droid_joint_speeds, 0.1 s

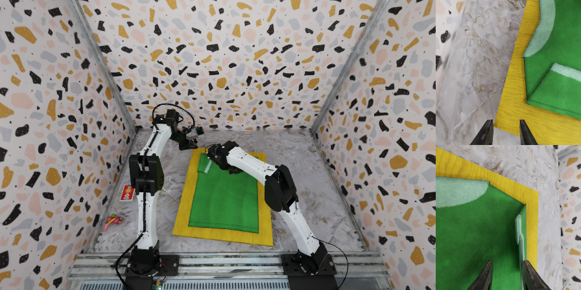R joints 43 138 125 -87 45 42, 398 -91 117, 40 -60 -69, -6 -77 63, 33. L joints -5 136 128 -63 35 73, 519 162 135, 21 -61 -76, -98 -16 -15, 29. Camera -124 60 878, 65 -2 -76, -1 -100 1

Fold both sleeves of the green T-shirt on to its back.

[0.03, -0.08, -0.04, 0.02, 0.02, -0.02, 0.64, 0.00, 0.00, 0.00, 0.00, 0.00, 0.00, 0.70]
